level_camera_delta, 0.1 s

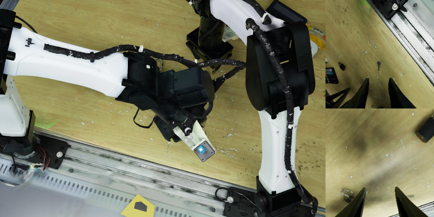R 111 788 519, 1 100 -5, 64 -4 -77, 56. L 68 747 316, 45 89 1, -77 39 -51, 36. Camera 854, 0 90 44, 100 0 0

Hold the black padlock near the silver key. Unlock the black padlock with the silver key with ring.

R573498498504528500501 L522548524500501544501
